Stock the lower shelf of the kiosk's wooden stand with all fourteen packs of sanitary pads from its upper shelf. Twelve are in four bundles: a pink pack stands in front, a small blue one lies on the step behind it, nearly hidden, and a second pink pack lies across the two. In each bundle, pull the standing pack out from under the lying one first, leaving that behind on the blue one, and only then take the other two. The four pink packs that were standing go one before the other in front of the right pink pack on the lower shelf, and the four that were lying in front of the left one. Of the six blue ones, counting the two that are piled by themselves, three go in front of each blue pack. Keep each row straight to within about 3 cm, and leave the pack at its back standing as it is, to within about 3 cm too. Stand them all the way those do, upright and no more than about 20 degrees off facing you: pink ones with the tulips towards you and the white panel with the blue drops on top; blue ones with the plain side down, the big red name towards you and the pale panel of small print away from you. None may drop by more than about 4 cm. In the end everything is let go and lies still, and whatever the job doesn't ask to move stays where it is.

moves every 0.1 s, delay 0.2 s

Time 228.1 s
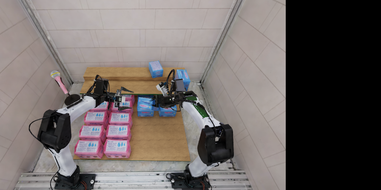C551 R514663364421556523439430463072 L487658371597525502515435575092

R498491494502498502490 L505504493495503499500
R499497497 L505504493495503499500
L505504492495504499500
R500503500 L504504492495503500500
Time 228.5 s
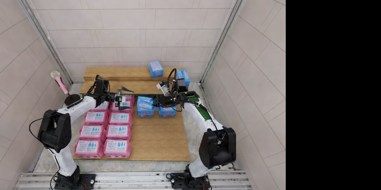C551 R514658362419553523442429459072 L487658371597524502515435575092

R500502501 L502503494496503500500
R500502501 L500501496497502500500
R500502501 L500500498
R500502501
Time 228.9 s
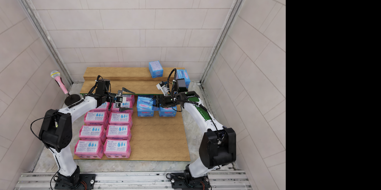C551 R514658362418553522443429459071 L489659369597524499516438576092

R500502501
R500502501
R500502501
R500502501
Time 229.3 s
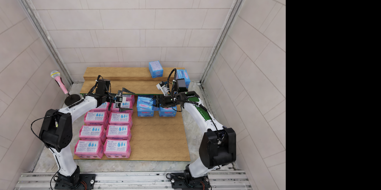C551 R514658362418553522443429459071 L489659369597524498517439577092

hold
hold
hold
hold
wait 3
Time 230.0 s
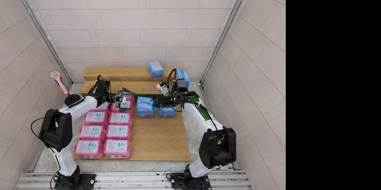C551 R514658362418553522443429459071 L489659369597524498517439577092

hold
L504501500
L509502500
L519504500
L525506500
L524506502
L520504505500496501500
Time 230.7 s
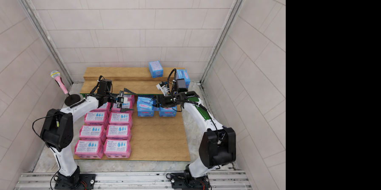C551 R514659362418553522443429460071 L492660368597523496518438577092

L515503507500495501500
L513502507500495501500
L511502507500496500500
L510502506501496500500
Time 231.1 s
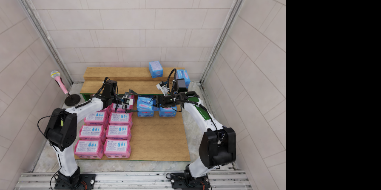C551 R514659362418553522442429460071 L498661367597524495519439577092

L508501506501496500500
L508501506501496500500
L509501505500497500500
L508502505500497501500
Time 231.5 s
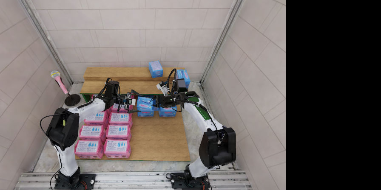C551 R514659362418553522442429460071 L501662367597524496518438577092

L506502505500497501500
L503499505500497501500
L501499505500497500500
L501499505500497500500
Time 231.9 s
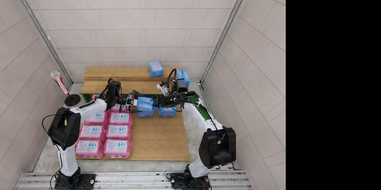C551 R514659362418553522442429460071 L503662367597524496519438577092

L501500505500497501500
L500501504
L500501503
hold
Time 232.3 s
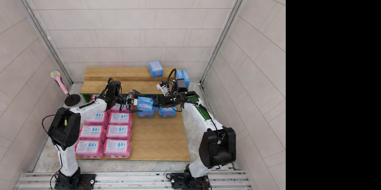C551 R514659362418553522442429460071 L503662368597524497518438577092

hold
hold
hold
hold
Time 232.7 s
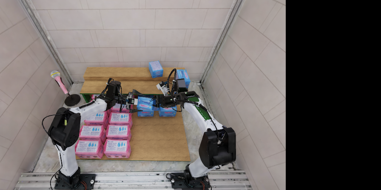C551 R514659362419553522442429460071 L503662368597525498517439577092

L501499499500500499460
L501499499500500499460
L500500499500500499460
L500499499500500500460
L499499500500500500460
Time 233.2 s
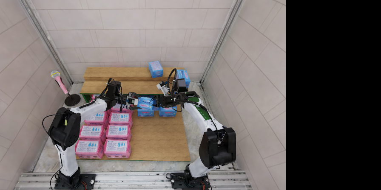C551 R514659363419553523442429460071 L504662368597524498517439577058

L499499499500500500460
L499499499500500500460
L499499499
L499499500
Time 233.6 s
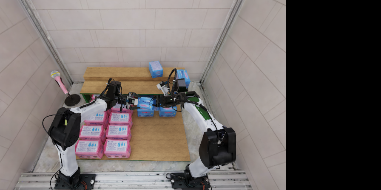C551 R514659363419553523442429460071 L504662368597524498517438577057

L499499500
hold
R500500499499500500523
R500500499499500500523
R500500499499500500520
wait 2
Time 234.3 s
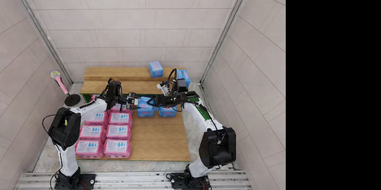C551 R514659363419553523442429460092 L504662368597524498517439577057

hold
R502498500
R504497499
R514490497
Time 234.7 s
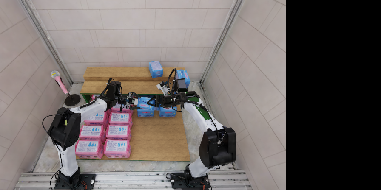C551 R514659362419554522442429460092 L504662368597524498517439577057

R522483494
R530475492503500501500 L501501500499499501490
R532470488504500501500 L501502501
R536470485507503499500 L504504501496498503490
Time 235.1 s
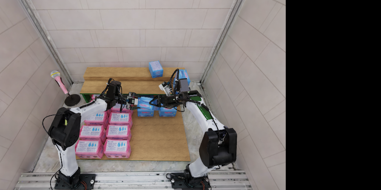C551 R518658362419554522442428463093 L504663369597525499517439577057

R538467484511506497500 L506506501493497505490
R528470484512504497500 L507506501493496506490
R529473486514506496500 L515505491491496508490
R534480489514508494500 L521505482488495510490
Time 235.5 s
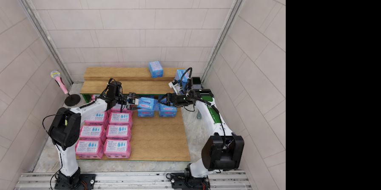C551 R530651360421554530438430463093 L504664369596527500517442580057

R532486492512509494500 L521504480488496510490
R529490494511508494500 L524502478488495510490
R526492497511507494500 L525500479488494511490
R524494499510507494500 L524499481489493511490
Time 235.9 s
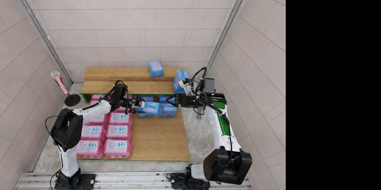C551 R540645357427553543432438461093 L510669362593537497521454586057

R523493500510507494500 L528502482488493512490
R518492499510505494500 L529508485487491514490
R514493499509504495500 L524510492489491512490
R510494500507502496500 L524525494487491513490
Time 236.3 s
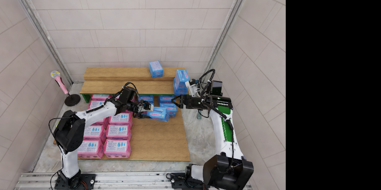C551 R547644356432552551428442462093 L519671355588547496522466591057

R507495500506502496500 L523539496484490515490
R505495500505501497500 L520538499485491514490
R504495500505501497500 L522538501486490514490
R503495500505501497500 L523536504487490514490
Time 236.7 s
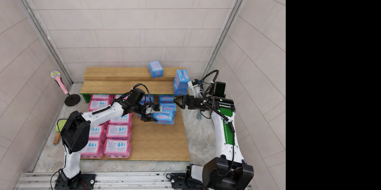C551 R549644356434552555426445462093 L527676351582557495520479596057

R503495499504501498500 L525528511489488513490
R503496499504501498500 L524522514490488514490
R502496499503501498500 L517519514492488512490
R501498500 L511517513494490510490
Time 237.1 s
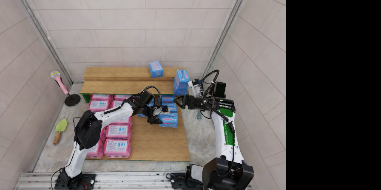C551 R550643357435551556425446461093 L535685353575566495513492599057

L503522508496493508490
L501525506497495506490
L501525503498497505490
L502522503499498503490
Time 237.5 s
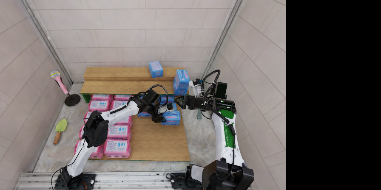C551 R550642356436551557424449461093 L539688357570571498505497600057

L502520503
L503518503
L503519503
L503521504
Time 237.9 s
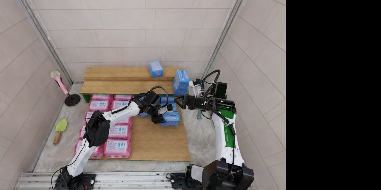C551 R551642357436551558424449461093 L538691357569573498504499600057

L502521504
L502519504
L502516503
L502513503
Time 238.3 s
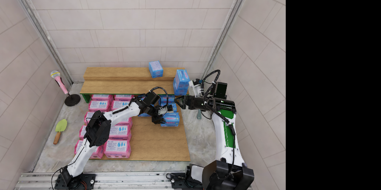C551 R551642357436551558424449461093 L539693358569573498504499600057

L502513503
L501513503
L501512502
L500508501
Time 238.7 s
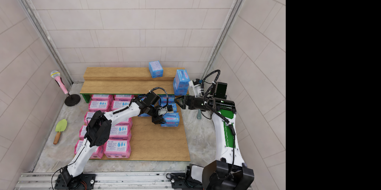C551 R551642357436551558424449461093 L539694358569573498504499600057

L500503501
hold
L500498501
hold
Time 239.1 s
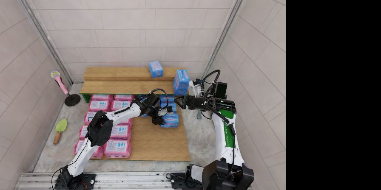C551 R551642357436551558424449461093 L539697358568573499503499600057

hold
R503500502501501500500 L500499499499500500518
R506500504503502499500 L500499499499500500518
R514499510507505498500 L500497499499500500516
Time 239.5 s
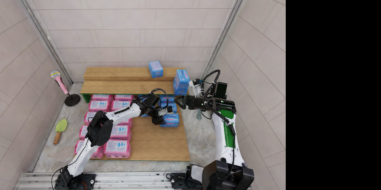C551 R551642357436551558424449461093 L539697358568573499503499600057

R523497516510508497500 L500495499
R533494522515511495500 L500485499
R538490526518513494500 L500476499
R532488522516511494500 L500474499
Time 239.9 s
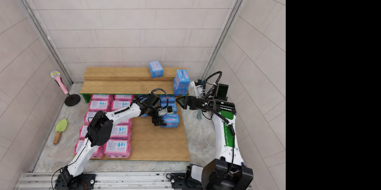C551 R555645359440550562421451463093 L539697358568573499503499600073

R531487524518511493500 L496470497
R532488527520513492500 L492468495
R528494528522515490500 L480466493494498499500
R523494530524516489500 L470462492491496497500
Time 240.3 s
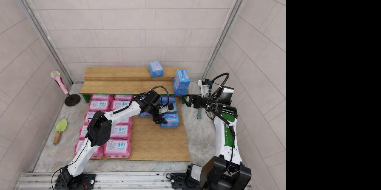C551 R564645365450544575415460466093 L540691359568573499503498600073

R510494529525517488500 L462462493488492496500
R499492528527517487500 L461461497486488496500
R492491526528518487500 L471466500485485497500
R494489524529520488500 L481472500484483498500
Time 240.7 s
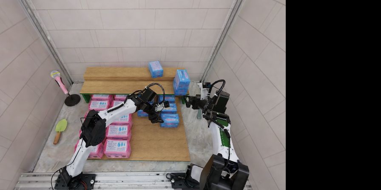C551 R569653372464536586408473473093 L531686358568573497497507600073

R500484522529521489500 L488476497482481500500
R504481520528520491500 L489478493481480502500
R508479518525518493500 L488473490481479502500
R509478515522516494500 L487466489483478502500
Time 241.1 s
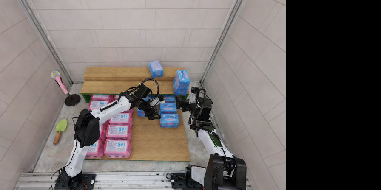C551 R562659377478523595403489480093 L526681360569572499480521596073

R509476515518512496500 L486461490484477501500
R508476516515509497500 L485461489485477501500
R506480513511506498500 L486467489484477502500
R503481509508504499500 L486472489483477503500
